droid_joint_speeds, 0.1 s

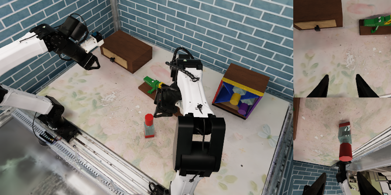R joints 31 95 85 -76 -29 91, 222 -76 188, -20 44 -88, -86 -51 -5, 56. L joints -6 59 59 -58 2 3, 253 269 215, 52 -9 -85, -18 -98 0, 50. Camera -164 -296 817, 51 35 -78, 57 -82 0

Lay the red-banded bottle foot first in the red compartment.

[0.00, 0.02, 0.03, -0.01, 0.00, 0.01, 0.40, 0.00, 0.00, 0.00, 0.00, 0.00, 0.00, 0.47]
